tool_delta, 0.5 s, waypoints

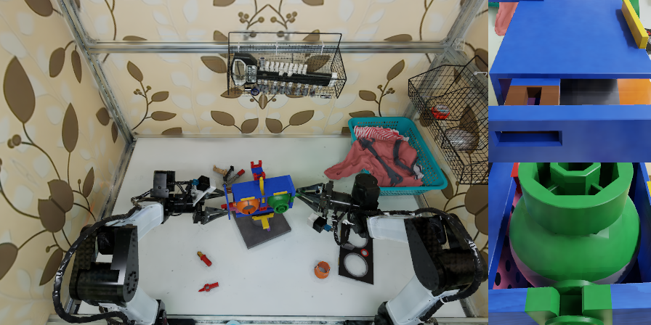R 161 732 472, -94 10 33, -5 -99 16, 16. L -75 736 443, 95 27 17, 17 -1 -98, 62. Camera 893, -1 78 63, 100 2 0

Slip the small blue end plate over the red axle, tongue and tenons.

R500500500500500500497 L503500506499501501459
